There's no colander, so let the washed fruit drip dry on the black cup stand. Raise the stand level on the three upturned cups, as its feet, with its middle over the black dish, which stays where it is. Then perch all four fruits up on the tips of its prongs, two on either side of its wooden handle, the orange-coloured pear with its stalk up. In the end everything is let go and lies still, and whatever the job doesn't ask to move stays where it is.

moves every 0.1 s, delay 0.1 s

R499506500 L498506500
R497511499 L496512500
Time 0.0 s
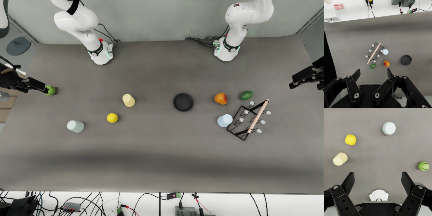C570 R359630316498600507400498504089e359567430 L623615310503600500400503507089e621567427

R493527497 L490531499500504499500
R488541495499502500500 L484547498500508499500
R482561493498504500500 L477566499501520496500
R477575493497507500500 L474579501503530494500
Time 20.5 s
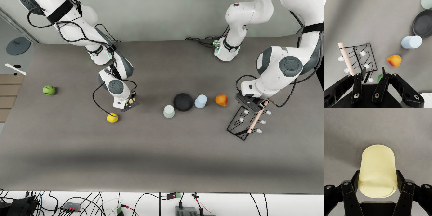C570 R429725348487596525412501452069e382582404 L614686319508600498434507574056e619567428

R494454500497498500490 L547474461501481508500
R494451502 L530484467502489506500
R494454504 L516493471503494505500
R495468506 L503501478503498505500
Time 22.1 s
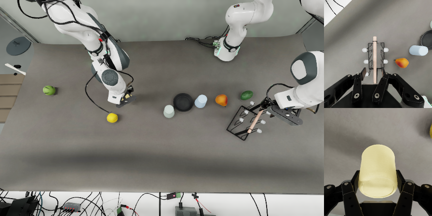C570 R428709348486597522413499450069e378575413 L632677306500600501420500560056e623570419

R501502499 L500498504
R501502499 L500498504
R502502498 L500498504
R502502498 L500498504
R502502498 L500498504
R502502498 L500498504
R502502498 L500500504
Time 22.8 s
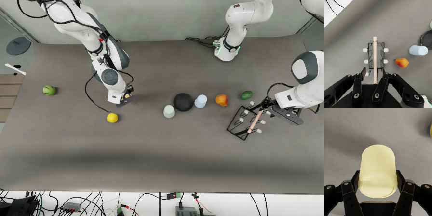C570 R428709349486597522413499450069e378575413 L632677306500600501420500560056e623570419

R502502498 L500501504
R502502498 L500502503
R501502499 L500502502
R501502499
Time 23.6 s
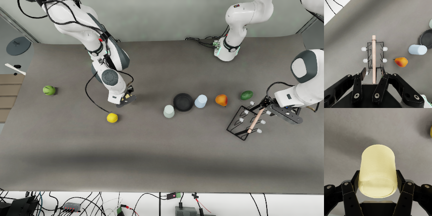C570 R428710348487597522413499450069e378575413 L632677308500600501420499560056e623569420

L500500497
L500500498
hold
hold
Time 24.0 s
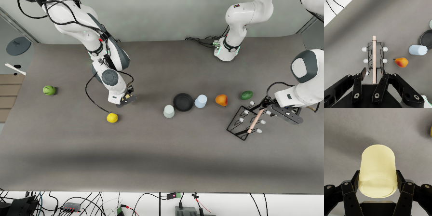C570 R428710348487597522413499450069e378576413 L632677307500600500420500560056e623569420

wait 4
R506500502 L500505500
R512500503 L500510500
R530500508500502500490 L500524500
R546500512500503500490 L500536499
R567501517501507501490 L500544499
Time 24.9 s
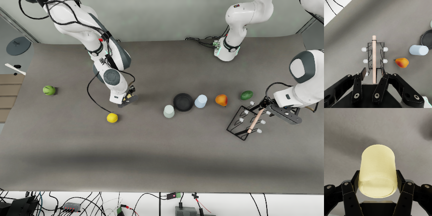C570 R432710349488597522413500450069e379576412 L632679308500600500420500560056e623570420

R582502520501510501490 L500547498
R590502522501512502490 L500540496
R594503521502513502490 L500532496
R594503521502513502490 L500520495
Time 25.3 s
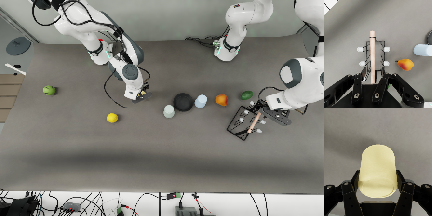C570 R456710355490597522409500458069e387581409 L632691308500600500420500560056e623571417

R593503519502513502490 L500511496
R588504516502512502490 L500505496500499500460
R583504515502511501490 L500503496500499500460
R568513509501508501490 L500503497500499500460
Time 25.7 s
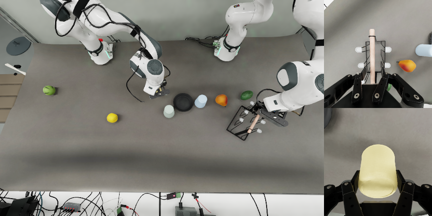C570 R483710362492597523405500468069e399590406 L632694308500600500420500560047e623572415

R555521505501506501490 L500503497500499500462
R537531498501504502490 L500503497500499500479
R524537493501502503490 L500503498501499500485
R513532489500502503490 L500503498501499500485
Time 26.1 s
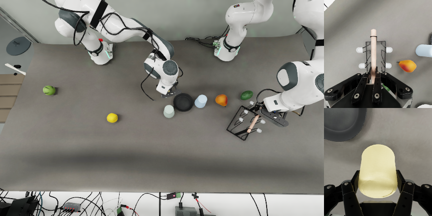C570 R500716365495597525404502473069e408600403 L632693308500600500420501560015e623572415

R508525488499501503490 L500503498501499500485
R503512490498501503490 L500497498
R501503493498500503490 L500490498
R499497495497500503490 L500473498
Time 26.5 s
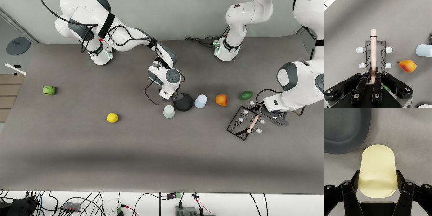C570 R503724364495596527403502475069e412608400 L632693308500600500420501560015e623572415

R498499496497499503490 L500457498
R497500497497499503490 L500451498
R497500497497499503490 L500450499
R497500497497500503490 L499460502
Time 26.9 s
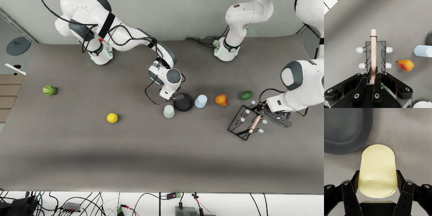C570 R504724363495596527403502475069e413608400 L632688306500600501419500559015e623572415

R497500497498500503490 L499470505
R497500498 L499479506
R498500498 L500483506
L500484506
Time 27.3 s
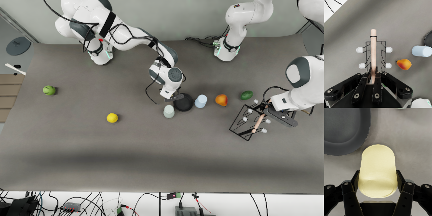C570 R503724363492596525403499474069e413608401 L632683306500600500419500559015e623571417

L500484505
L500484505
L500487503
L500492502
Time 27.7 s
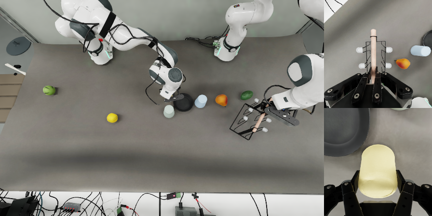C570 R503724362492597525403499474069e413609401 L632681307500600501419500559015e623570418

L500498501
L500503500
L500505500
L500505500
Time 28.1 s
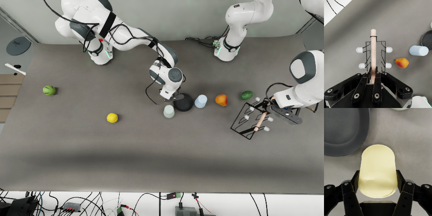C570 R503724362492597525403499474069e413609401 L632678307500600500419500559015e623570420

L500505500
L500505500
L500504499
L500503498
L500502498
L501501497
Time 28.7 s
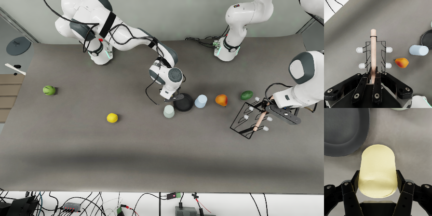C570 R503724362492597525403499474069e413609401 L632679308500600501419499559015e623570420

L501500497
L501500497
L501499497
L501500498
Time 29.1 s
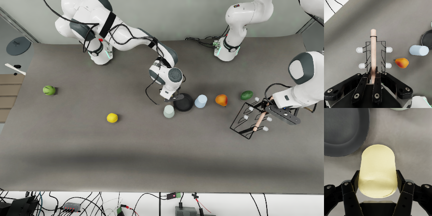C570 R503724362492597525403499474069e413609401 L631679308500600501419500559015e623570420

hold
hold
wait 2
R500500501500500500520 L496498502
R500500501500500500520 L491496503
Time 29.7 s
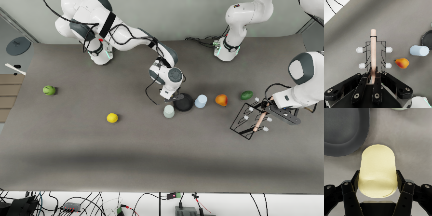C570 R503724362492596525403499474069e413609400 L631679307500600500419500559015e623570419

R500500500500500500520 L476491509500502500490
R500500500500500500515 L463486515500504500490
R500494498 L445478524500510500490
R501488497 L433470533500516500490
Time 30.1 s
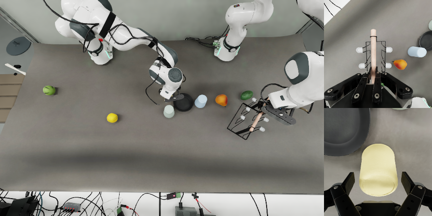C570 R503724362492596525403499474088e413608400 L625679307500600500421500561015e622570420

R499474493 L426466542500521499490
R498461491 L424465546501525499490
R483459491 L425468548501528499490
R470461494 L428472547501530499490
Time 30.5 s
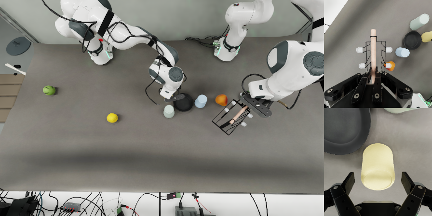C570 R503718360492596525403499475088e412607401 L600671314499600500433500574015e618567427

R447473499500501499500 L429477545501531499490
R427483506 L428481544501531499490
R409490511500502499500 L427485543501531499490
R399492514500504498500 L427488542502531499490
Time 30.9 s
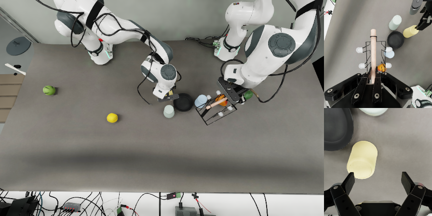C570 R491710356491597525403497476088e405598402 L576665324500600500457501590015e615566434

R395491517500507497500 L426490541502531499490
R393489518500509496500 L426490539502530500490
R393489518500511496500 L429491534502526500490
R393489517499512496500 L432492529502521500490
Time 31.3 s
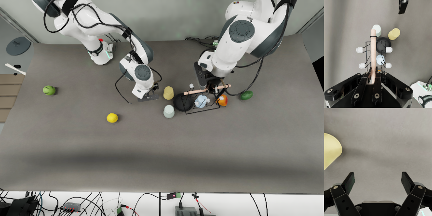C570 R463709357492596526402496482088e390583408 L551663335501600499483501599015e611566436

R395489515499513496500 L445502521502515499490
R397490514498513495500 L457512514503510499490
R399490514498513495500 L476524505503506499490
R401490513498513495500 L488531499502503498490
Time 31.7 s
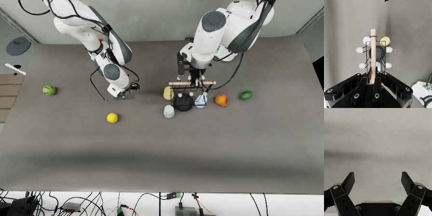C570 R432707359494596527400496493088e377573418 L534664344500600500498500600015e608567434

R403491513498513495500 L496528494
R405491512498513494500 L499523495
R406493511497514494500 L500513497
R407495511497514494500 L501505499
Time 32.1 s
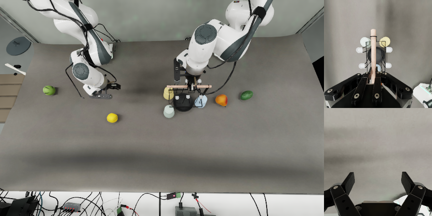C570 R402705360497596529400495505088e367568429 L531673343500600502500498600015e606568429

R407497510497513495500
R407499510497512495500 L502500500
R406501508497511497500 L502500500
R405502508497511497500 L502500501
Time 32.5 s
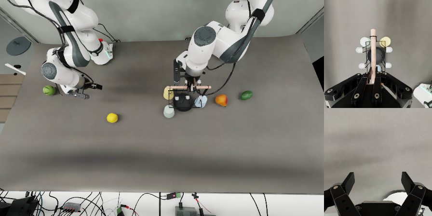C570 R373704362504595530402498519088e360566436 L531673343501600502500498600015e606568428

R405504508497511498500 L502500501
R406505507497511498500 L502500501
R406506507498511498500 L502500501
R406507505498511499500 L502500501
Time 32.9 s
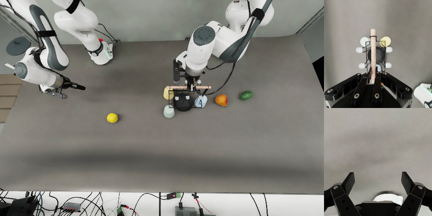C570 R344705364508595529405499531088e354566437 L531673343501600501500499600015e606568428

R405508501499510499500 L502500501
R403510498500510500500 L502500501
R401511498500509500500 L502500501
R400512498501508500500 L502500501
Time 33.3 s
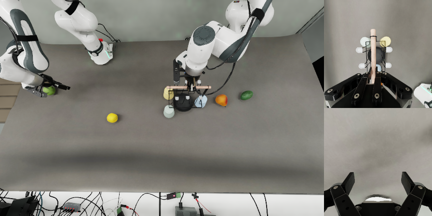C570 R317706366513596527409500542088e349567433 L531673343501600501500499600015e606568428

R400512499502506500500 L502500501
R401511500502505499500 L502500501
R413510498501504498500 L502500501
R424509496500503498500
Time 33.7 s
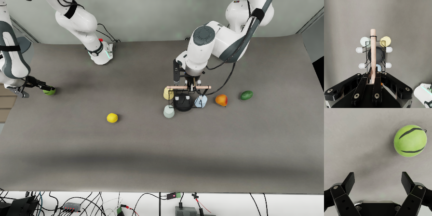C570 R287708367512595528412497548088e342571421 L531673343501600501500499600015e606568429

R445507494499502497500
R462505493498501497500
R480502493498501497500
R491500494497501498500
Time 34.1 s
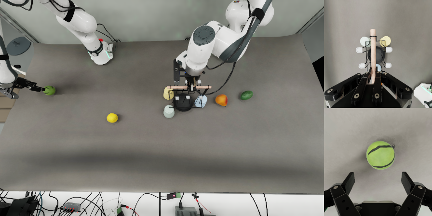C570 R270711367513595530413497549088e336577412 L531673343502600501500499600015e606568429

R497498495497501498500
R499497496496501498500
R499497496496501498500
R500498496496501498500
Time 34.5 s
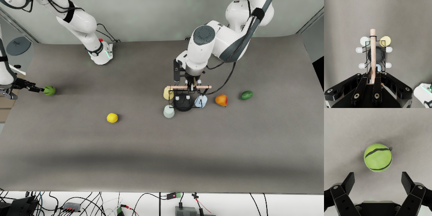C570 R269711367513594530413496549088e335578411 L532673343502600501500499600015e606568429

R499498497497501498500
R499498498
hold
hold
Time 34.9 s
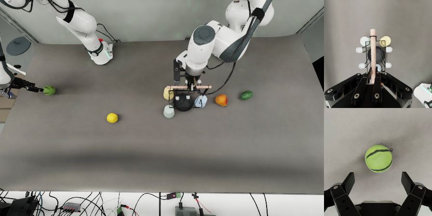C570 R268711366515595527414500550088e335578411 L532673343502600501500499600015e606568429

R502500499
hold
hold
hold
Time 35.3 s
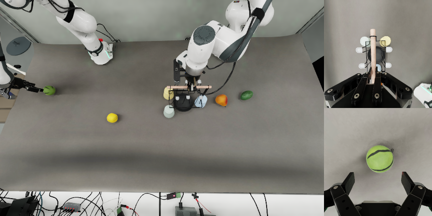C570 R269710365515595527413500550088e335578411 L532673343502600501500499600015e606568429

hold
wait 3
R501506502 L500499500500500501540
R502512504 L499499500500500501540
R504528508 L499499500500500501540
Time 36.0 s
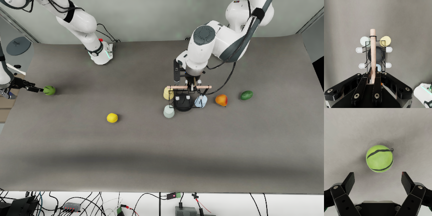C570 R269711366516595527414500550088e335578410 L532673343502600501500499600020e606568429

R506543512 L499500501500500501530
R507552514 L498502502501500500516
R507555515 L498503502
R506546512 L498497502
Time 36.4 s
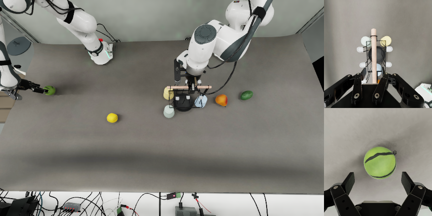C570 R270720369516595528414500551088e334581407 L532673343501600500499500600056e606568429

R505535509 L497490502
R504521504 L501479502501500500527
R503510501497499501500 L505469502501500500527
R502504499497499501460 L521472503502500500527
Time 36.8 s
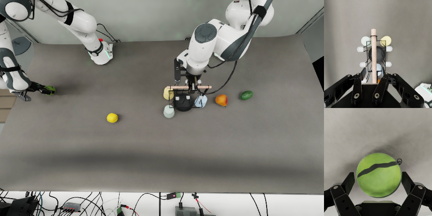C570 R271730372516594530414498551088e332585403 L532671343501600500499500600063e607568431

R502502499497499501460 L534478504502499500513
R502499499497499500460 L556492505503496499500
R502496498497499500460 L572504509504493497500
R502496498497499500460 L584516513505490495500
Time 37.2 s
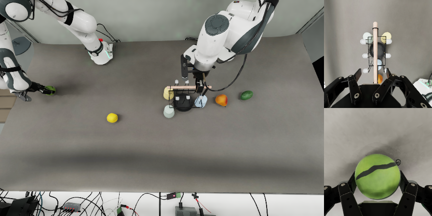C570 R271731372516594530414498551075e332585402 L543665342503600499497501600083e610566436

R502496498497499500460 L588523515506487493500
R502489498497499500490 L587529516506486493500
R502483498497499500490 L586533515505486492500
R502467499497499500490 L584538512504486490500
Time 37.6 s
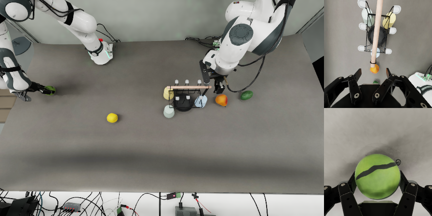C570 R271730371516594529414499551075e332584403 L568673345509599506484496599083e614565442

R503453501 L583541509502486489500
R503452504 L582543506501486489500
R502456507 L581544506500485488500
R501471509 L580545505500485488500
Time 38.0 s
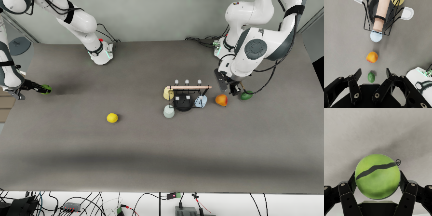C570 R272720369517595526414502551075e334580408 L594685349517598512471493595083e617564443

R501485510502499502490 L579546503500484487500
R501495510503499502490 L577548501500486488500
R502500511504499502490 L576549500500487489500
R502500511504499502490 L567546498500490492500
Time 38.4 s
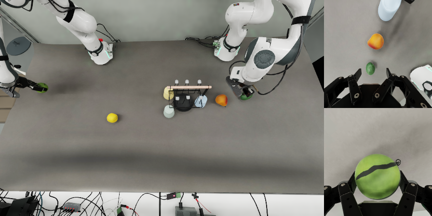C570 R271715369517595524414503551075e335578412 L618697352525596515457497590083e619565439

R501500510503499503490 L560542498500492494500
R501500508503499502490 L543531496500495496500
R502499504 L531523495500497496500
R501498501 L517513494500498497500
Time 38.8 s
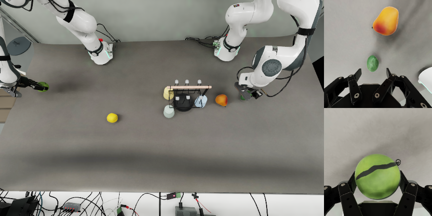C570 R272715371516595528413500550075e335577412 L636708354528595517451499587083e621566432

R501497499 L508507493500499497500
R500497499 L504504493500499497500
L504503492499499497500
L504503492499499497500
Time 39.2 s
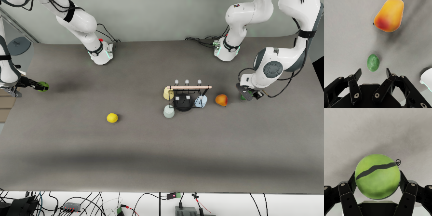C570 R272715371515595528413499550075e336577412 L638710354528594518450499587083e622566430

L504503492499499497500
R499502501 L503504493
R499502500 L502504494
R498502500 L501503495
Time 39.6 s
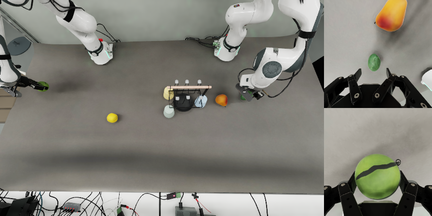C570 R272714371515595528413500550075e336577413 L639710353530594517450500587083e622566430

R498501500 L500501495
R498501500 L500500497
R498501499
R499501499
